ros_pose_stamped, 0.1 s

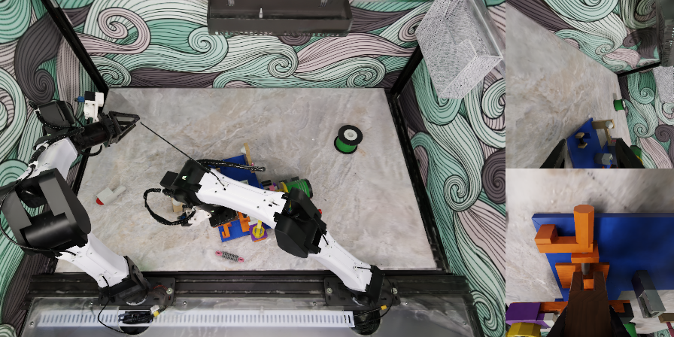R 203 58 90, 12 -32 -94, 95 30 2, 30. L 434 338 204, 64 -70 -33, -14 -53 84, 44. Camera -90 0 890, 48 -1 -88, 0 -100 1
right_pose: {position: {x: 0.2033, y: 0.0578, z: 0.0904}, orientation: {x: 0.584, y: 0.793, z: -0.094, w: 0.143}}
right_gripper: {position: 0.0298}
left_pose: {position: {x: 0.4338, y: 0.3379, z: 0.2037}, orientation: {x: 0.809, y: 0.107, z: 0.330, w: 0.474}}
left_gripper: {position: 0.0444}

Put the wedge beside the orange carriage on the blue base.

right_pose: {position: {x: 0.2013, y: 0.0505, z: 0.0861}, orientation: {x: 0.587, y: 0.791, z: -0.105, w: 0.136}}
right_gripper: {position: 0.0000}
left_pose: {position: {x: 0.4338, y: 0.3378, z: 0.2035}, orientation: {x: 0.809, y: 0.107, z: 0.330, w: 0.475}}
left_gripper: {position: 0.0448}
